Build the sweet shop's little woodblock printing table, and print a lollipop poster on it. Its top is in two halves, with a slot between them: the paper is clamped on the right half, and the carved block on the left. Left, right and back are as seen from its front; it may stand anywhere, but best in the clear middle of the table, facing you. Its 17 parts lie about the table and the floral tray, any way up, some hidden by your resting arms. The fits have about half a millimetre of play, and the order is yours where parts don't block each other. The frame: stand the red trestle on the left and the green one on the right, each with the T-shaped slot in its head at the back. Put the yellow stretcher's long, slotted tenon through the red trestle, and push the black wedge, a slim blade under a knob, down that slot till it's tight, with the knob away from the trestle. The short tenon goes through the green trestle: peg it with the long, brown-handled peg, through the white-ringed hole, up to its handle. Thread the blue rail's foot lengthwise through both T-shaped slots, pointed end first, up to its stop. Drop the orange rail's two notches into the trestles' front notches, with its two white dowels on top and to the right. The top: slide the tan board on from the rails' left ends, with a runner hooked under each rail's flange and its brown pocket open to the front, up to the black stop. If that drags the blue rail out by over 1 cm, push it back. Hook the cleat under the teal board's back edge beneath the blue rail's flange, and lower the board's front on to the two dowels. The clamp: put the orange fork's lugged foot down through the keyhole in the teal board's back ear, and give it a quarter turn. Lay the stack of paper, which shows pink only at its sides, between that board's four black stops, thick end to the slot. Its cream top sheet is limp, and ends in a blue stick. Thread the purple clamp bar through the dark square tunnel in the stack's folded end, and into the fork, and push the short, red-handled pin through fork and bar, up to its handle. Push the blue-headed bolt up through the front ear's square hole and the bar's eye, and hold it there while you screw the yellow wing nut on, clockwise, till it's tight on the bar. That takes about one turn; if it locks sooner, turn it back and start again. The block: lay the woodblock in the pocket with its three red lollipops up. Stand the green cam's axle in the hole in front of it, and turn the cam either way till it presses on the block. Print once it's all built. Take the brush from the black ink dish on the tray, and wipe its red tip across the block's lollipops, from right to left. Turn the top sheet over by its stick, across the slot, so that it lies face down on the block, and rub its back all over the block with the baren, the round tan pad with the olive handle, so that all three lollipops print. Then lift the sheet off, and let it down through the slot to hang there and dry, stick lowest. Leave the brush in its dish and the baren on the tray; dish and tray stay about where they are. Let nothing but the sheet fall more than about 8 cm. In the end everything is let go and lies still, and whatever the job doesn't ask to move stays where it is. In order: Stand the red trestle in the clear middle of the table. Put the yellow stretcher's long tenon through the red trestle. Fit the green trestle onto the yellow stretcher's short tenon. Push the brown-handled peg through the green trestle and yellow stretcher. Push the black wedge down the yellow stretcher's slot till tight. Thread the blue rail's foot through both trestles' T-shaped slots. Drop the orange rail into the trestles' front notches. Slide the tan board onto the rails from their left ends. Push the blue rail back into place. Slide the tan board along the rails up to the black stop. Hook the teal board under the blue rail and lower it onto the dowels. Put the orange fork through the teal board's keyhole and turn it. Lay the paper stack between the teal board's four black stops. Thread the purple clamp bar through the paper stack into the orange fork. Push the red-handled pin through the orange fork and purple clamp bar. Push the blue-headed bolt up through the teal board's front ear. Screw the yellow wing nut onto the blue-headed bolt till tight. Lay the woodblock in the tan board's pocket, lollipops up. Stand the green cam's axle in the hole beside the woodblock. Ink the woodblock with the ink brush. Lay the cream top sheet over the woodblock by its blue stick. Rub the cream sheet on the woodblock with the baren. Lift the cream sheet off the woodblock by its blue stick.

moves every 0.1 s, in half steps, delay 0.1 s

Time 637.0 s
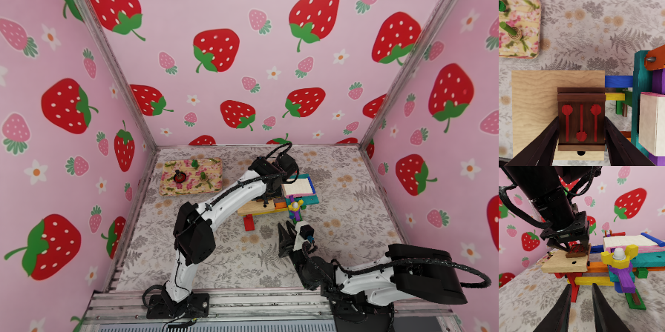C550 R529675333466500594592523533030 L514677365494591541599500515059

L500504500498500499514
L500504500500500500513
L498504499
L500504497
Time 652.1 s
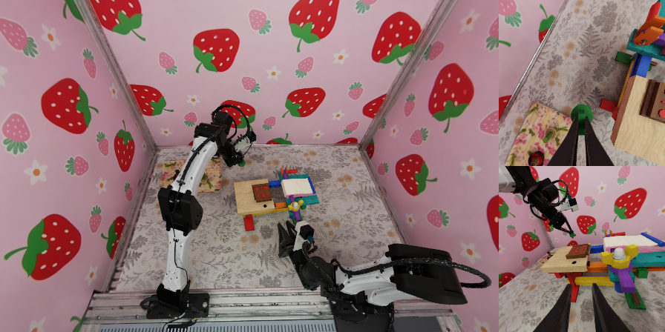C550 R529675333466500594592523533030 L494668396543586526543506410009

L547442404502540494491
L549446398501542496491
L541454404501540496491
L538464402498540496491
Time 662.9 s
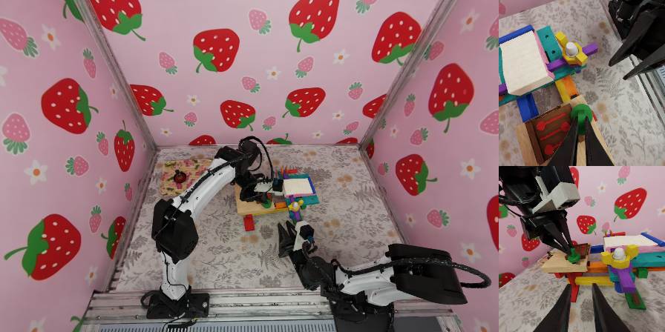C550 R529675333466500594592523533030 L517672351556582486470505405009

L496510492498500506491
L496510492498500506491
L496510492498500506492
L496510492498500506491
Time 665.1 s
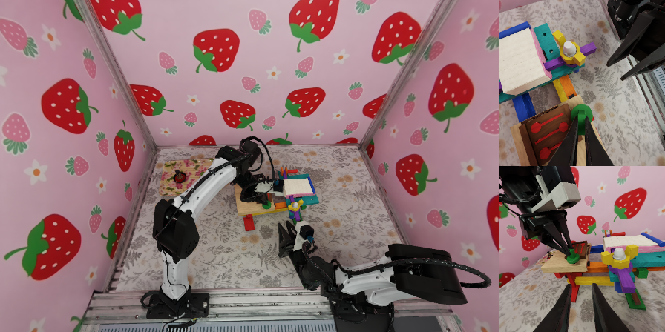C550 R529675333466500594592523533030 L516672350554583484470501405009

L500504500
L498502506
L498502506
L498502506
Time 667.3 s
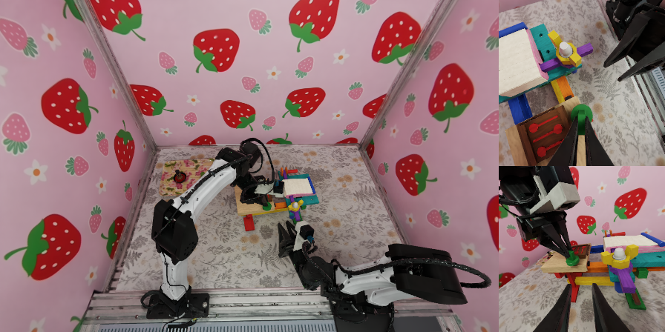C550 R529675333466500594592523533030 L517672349554582484470501405009

L498504521
L497504519
L497504519
L497504519
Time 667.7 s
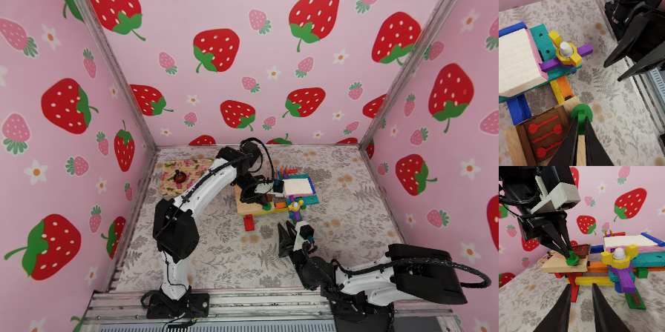C550 R529675333466500594592523533030 L516672349555582482470500405009

L497504519
L499504517
L499504517506498500492
L498504514
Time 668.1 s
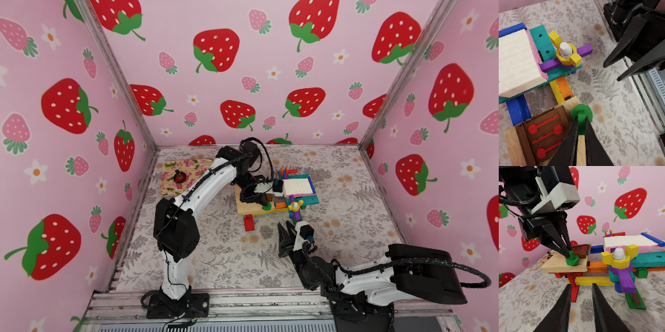C550 R529675333466500594592523533030 L516672349555581481469499405009

L498504514
L498504514
L498504512
L498504509
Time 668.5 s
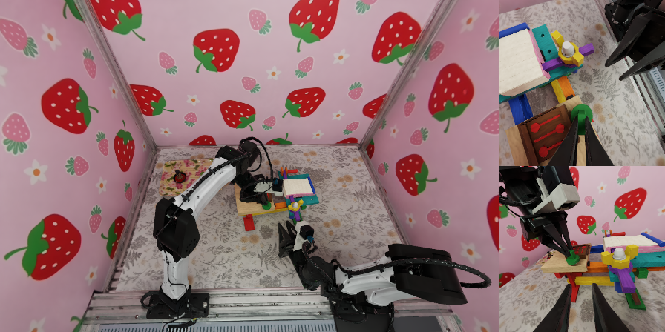C550 R529675333466500594592523533030 L516672350556581482470500405009

L499504507
L499504504
hold
L503488497
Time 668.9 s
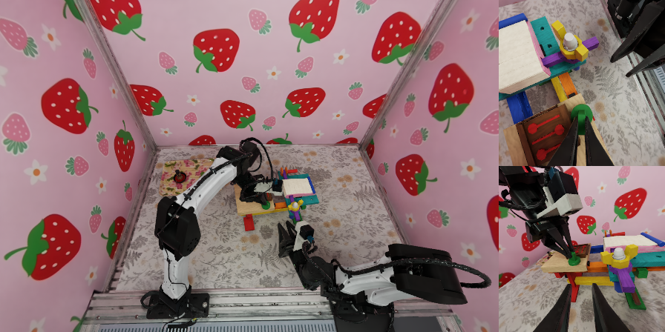C550 R529675333466500594592523533030 L516675352554583483470499405009

L503484497
L503484497
L501490496
L501496496
L500500494
L502500494503486497491
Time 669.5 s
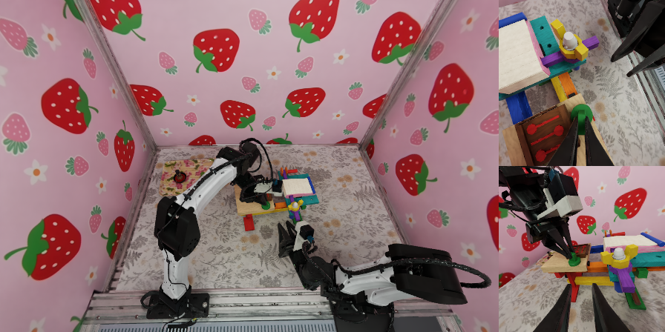C550 R529675333466500594592523533030 L516675352554582484470501405009

L504500493501472498491
L504500495500458500491
L505500497497452500491
L504500498496448502491
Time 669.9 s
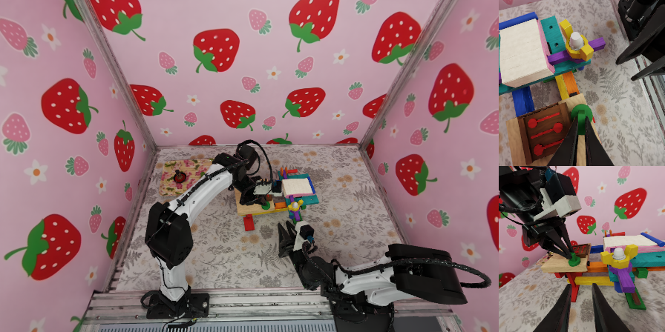C550 R529675333466500594592523533030 L516675351557582495485504401009

L505500497494446500491
L504500498494444500491
L503500500493444499491
L503500500493444499491
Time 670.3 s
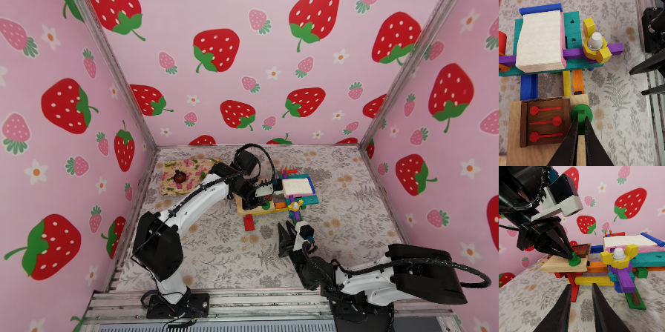C550 R529675333466500594592523533030 L516675351557582509510504401009

L503500500494444498491
L503500500496444499491
L502500501496442499491
L502500501496442499491
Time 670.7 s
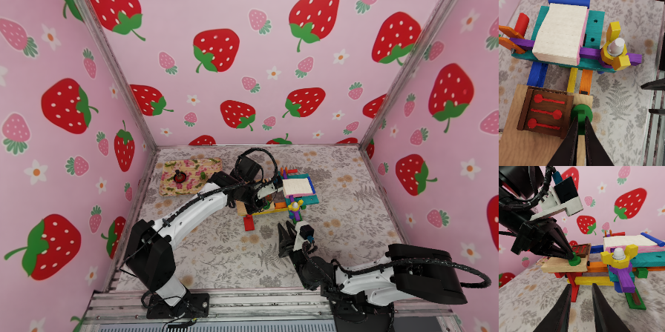C550 R529675333466500594592523533030 L516675351552582523536504407009

L502500501495444496491
L502500501495444496491
L502500501497444495491
L500500500498450496491
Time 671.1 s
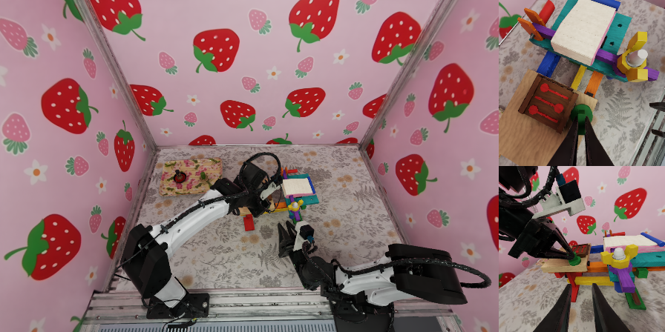C550 R529675333466500594592523533030 L516675352544583535559503419009

L500500500498458496491
L500500500498464496491
L501502498497468497491
L504502498497470497491
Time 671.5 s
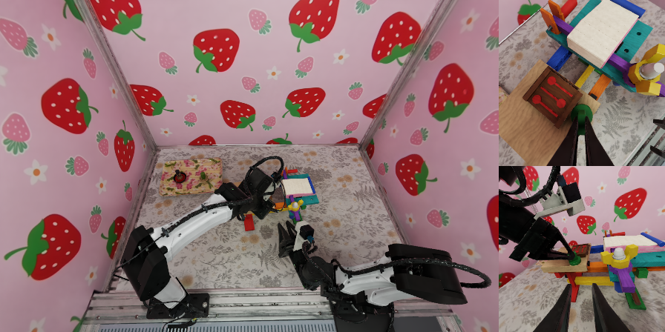C550 R529675333466500594592523533030 L516675352537582543572504431009

L504502498497470497491
L504502498497476497491
L504500498495484496491
L504502498495488496491
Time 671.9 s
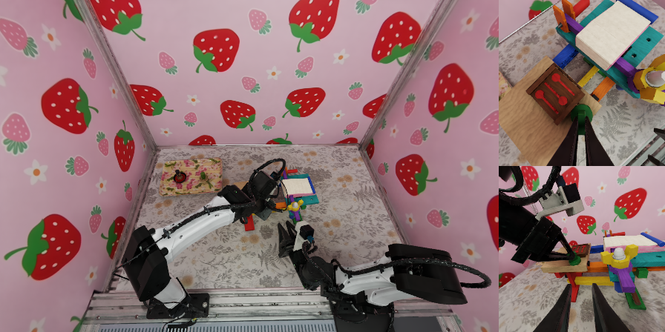C550 R529675333466500594592523533030 L516675351533582547578504438009

L504502498495490496491
L504502498495490496491
L504502498495492496491
L504502498495492496491
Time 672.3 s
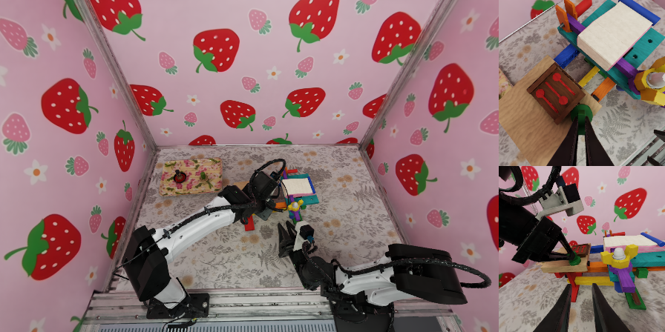C550 R529675333466500594592523533030 L516675351532582547579504439009

L504502498497494497491
L504502498
hold
hold
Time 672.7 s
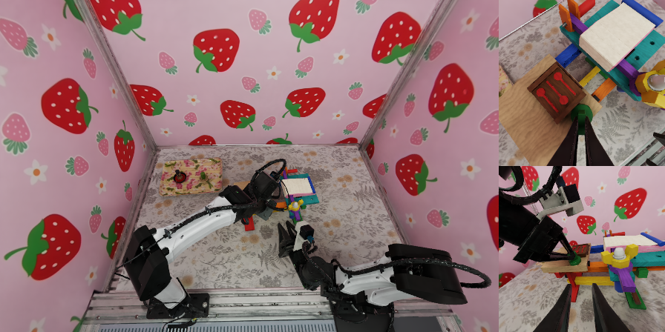C550 R529675333466500594592523533030 L516675352531582548581503442009

hold
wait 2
L503502497497498500491
L504500495497494500491
L503500497497490500491
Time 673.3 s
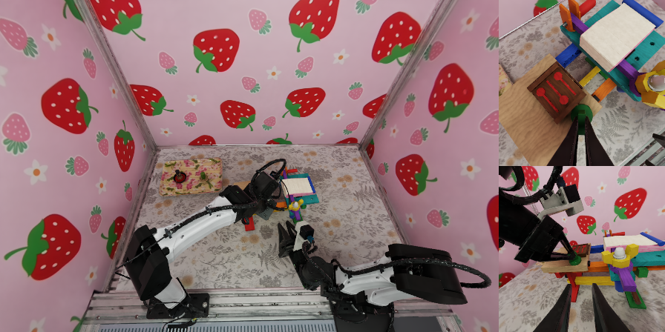C550 R529675333466500594592523533030 L516675352531582548582503443009

L500502497497488500491
L497500497497486500491
L495500496497486500491
L494500498497484500491
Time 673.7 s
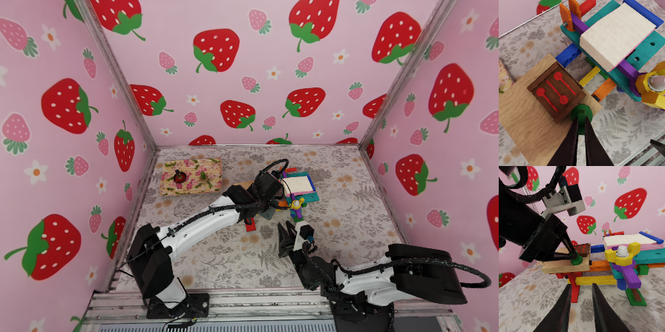C550 R529675333466500594592523533030 L517675352529582549585503447009

L491500498497482500491
L490500497497486500491
L488502495496490502491
L487502494497492503491
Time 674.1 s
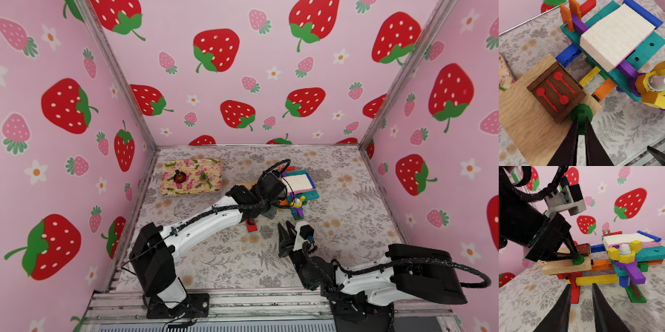C550 R529675333466500594592523533030 L518675352527582551587502451009

L487502494497494503491
L487502494497494503491
L487502494
L487502494
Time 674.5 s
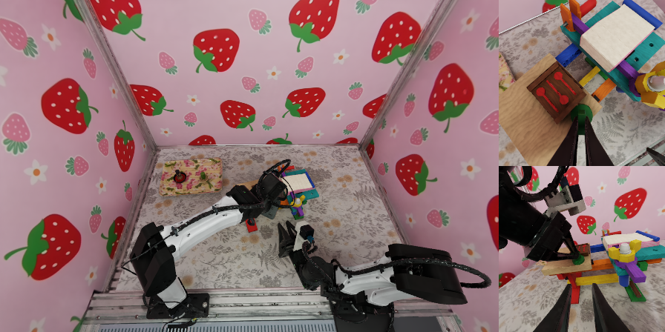C550 R529675333466500594592523533030 L518675352526582551588501453009

L488500495
L488500495
L490500497
L491500495
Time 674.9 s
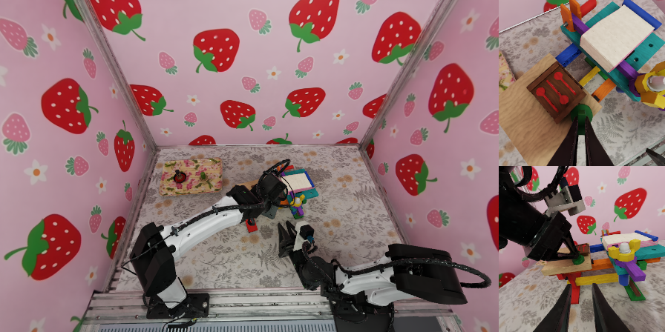C550 R529675333466500594592523533030 L518675352526582551589501454009

L491500495
L491500495
L491500495
L493500496
L493500496
L493500496
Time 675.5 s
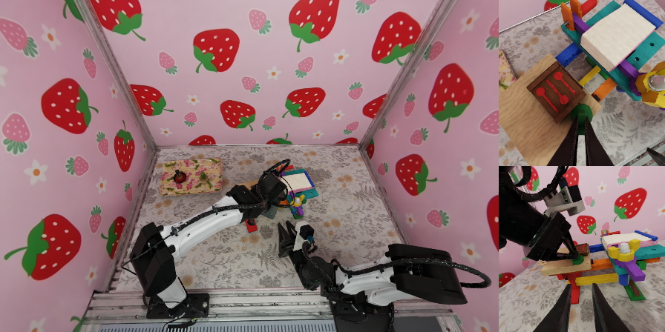C550 R529675333466500594592523533030 L517675352525582551589501454009

L494500498
L494500498
L497500497
hold
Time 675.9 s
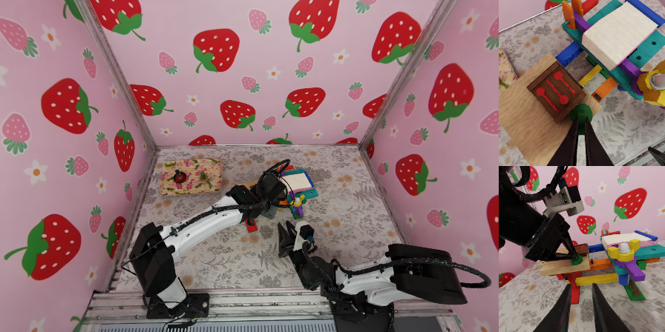C550 R529675333466500594592523533030 L516675352524583551589502454009

hold
L504500501
L504500501
L504500501
L504500501
L504500501
L507500501500504497491
L510498501500506497491
L513498500500506497491
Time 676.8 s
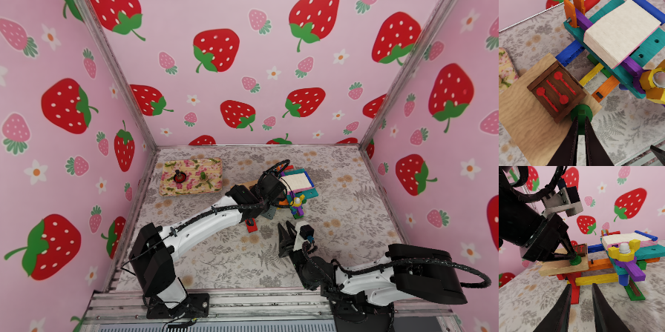C550 R529675333466500594592523533030 L516675352524583551589502454009

L516498500501506498491
L517498501
L520498501
L521498502
L523498504
L523498504
L523496504
L523496504
L523498504
L523498504
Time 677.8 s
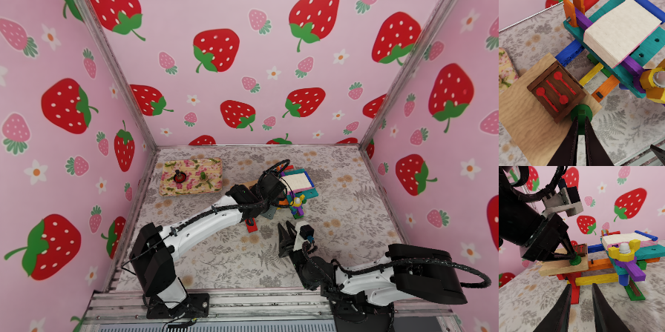C550 R529675333466500594592523533030 L516675352523583550589503454009

L519498503
L516498506
L516498506
L516498506
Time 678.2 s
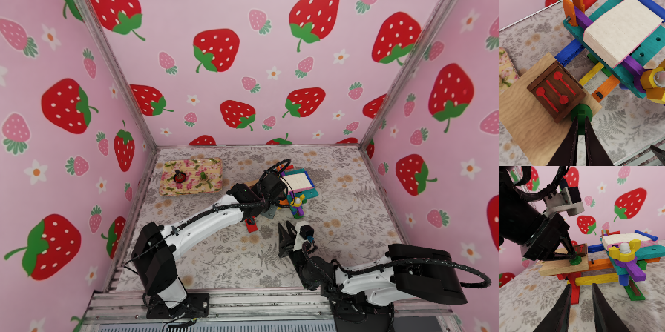C550 R529675333466500594592523533030 L516675352523584550589503454009

L515498504
L515498504
L512500505
L512500505
L510500503
